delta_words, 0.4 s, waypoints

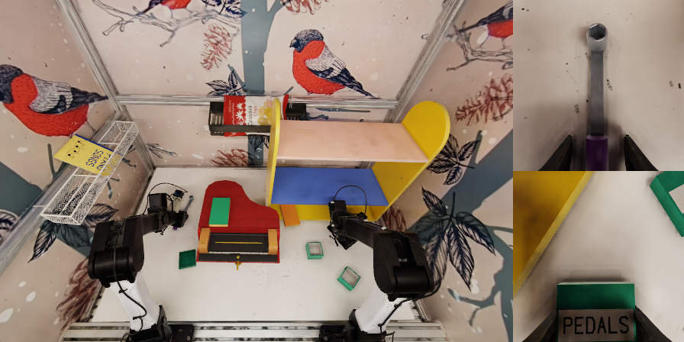R 393 858 400, 42 87 25, 51 1 -86, 64. L -324 861 491, 15 81 57, 97 0 -25, 46. Camera 875, 2 75 67, 100 -2 0

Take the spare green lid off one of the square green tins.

R right 2 down 1 near 3 tipright 1 close 41 L open 1
